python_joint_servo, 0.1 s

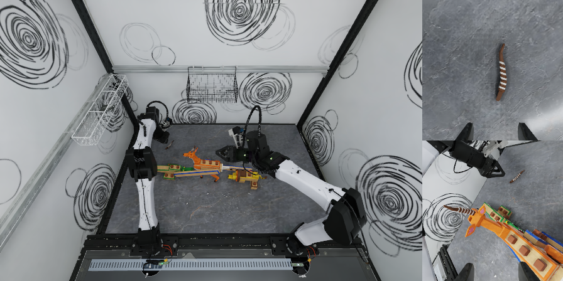R joints 35 85 68 -11 -25 33, 324 16 257, 40 81 -43, 49 -58 -64, 40. L joints 6 143 139 -72 5 32, 534 342 84, 25 -6 -97, -46 -89 -6, 39. Camera -126 65 886, 64 -1 -77, 0 -100 1
right.servo_j([0.612, 1.483, 1.185, -0.187, -0.436, 0.576])
right.gripper.move(0.040)
left.servo_j([0.097, 2.494, 2.423, -1.255, 0.083, 0.560])
left.gripper.move(0.039)

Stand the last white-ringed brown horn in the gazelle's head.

right.gripper.move(0.042)
left.servo_j([0.098, 2.528, 2.432, -1.250, 0.127, 0.560])
left.gripper.move(0.040)
